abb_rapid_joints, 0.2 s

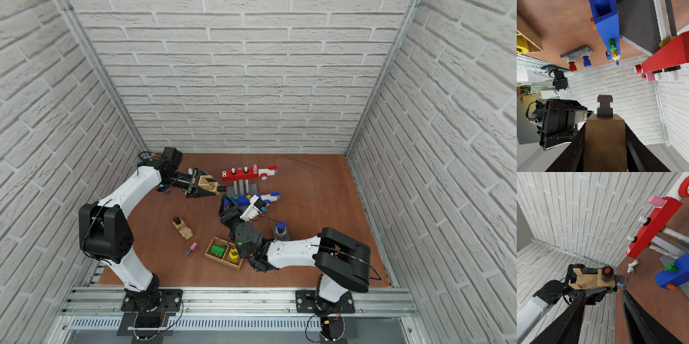R joints 69 90 41 53 45 67, 265 37 245, 92 39 3, 17 -31 -94, 47. L joints -9 100 84 -58 66 -94, 328 99 233, -3 -92 -38, 97 -12 21, 37. Camera -140 -73 889, 64 1 -77, 1 -100 0
T_ROB_R: MoveAbsJ [69.0,90.2,40.5,52.6,45.2,66.7], vmax, fine, tool0;
T_ROB_R: g_MoveTo 46.7;
T_ROB_L: MoveAbsJ [-8.6,100.4,84.0,-58.3,66.1,-94.0], vmax, fine, tool0;
T_ROB_L: g_MoveTo 37.1;

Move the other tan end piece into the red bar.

T_ROB_R: MoveAbsJ [66.5,92.1,43.8,50.0,41.7,68.8], vmax, fine, tool0;
T_ROB_R: g_MoveTo 47.2;
T_ROB_L: MoveAbsJ [-8.2,100.2,83.8,-57.9,67.2,-97.9], vmax, fine, tool0;
T_ROB_L: g_MoveTo 0.0;
